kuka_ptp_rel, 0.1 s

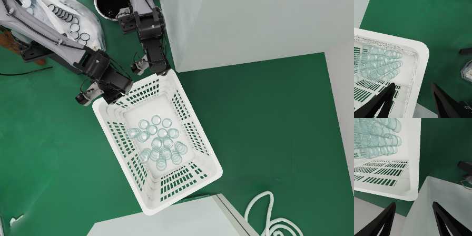R joints 174 82 50 -47 -7 80, -270 -234 383, -20 -12 -97, 97 9 -21, 74. L joints -139 116 91 -66 22 113, -319 25 390, -21 29 -93, 94 33 -10, 74. Camera -518 -143 1110, 1 -11 -99, -34 -93 10

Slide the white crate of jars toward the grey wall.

R: PTP_REL {A1 -0.15, A2 0.07, A3 0.13, A4 -0.19, A5 0.05, A6 -0.10}
R: GRIP(73.4)
L: PTP_REL {A1 -0.02, A2 -0.02, A3 -0.02, A4 0.07, A5 0.05, A6 -0.12}
L: GRIP(73.3)
